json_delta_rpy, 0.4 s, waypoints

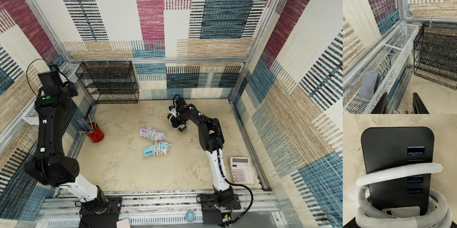R 498 -109 31, 27 23 -94, 61 -79 -1, 72. L 468 466 410, 80 43 -41, 41 -90 -14, 34. Camera -113 -55 890, 63 -1 -78, -3 -100 -1

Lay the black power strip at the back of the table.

{"right": {"position": {"x": 17.6, "y": -37.3, "z": 41.9}, "rotation": {"roll": 1.1, "pitch": -1.5, "yaw": -3.6}, "grip": 0.34}, "left": {"position": {"x": -4.2, "y": -8.0, "z": -40.9}, "rotation": {"roll": 3.9, "pitch": -3.8, "yaw": 4.6}, "grip": 0.35}}
